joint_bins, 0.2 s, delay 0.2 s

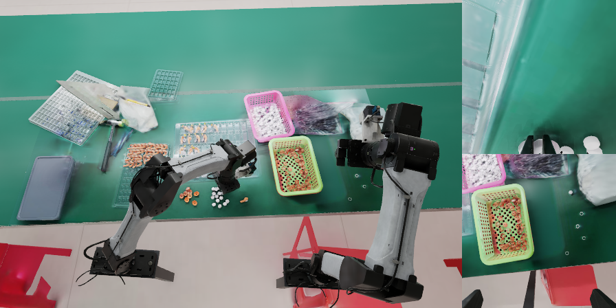R joints -13 77 98 -85 -6 -11, 275 -355 321, 46 0 -89, -1 -100 -1, 95. L joints -48 131 99 -64 -1 12, 276 5 18, -5 8 -100, -87 -49 0, 10. Camera -85 -42 976, 46 3 -89, 6 -100 0

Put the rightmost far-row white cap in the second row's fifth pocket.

128 128 128 128 128 128 255 128 126 132 122 128 128 17
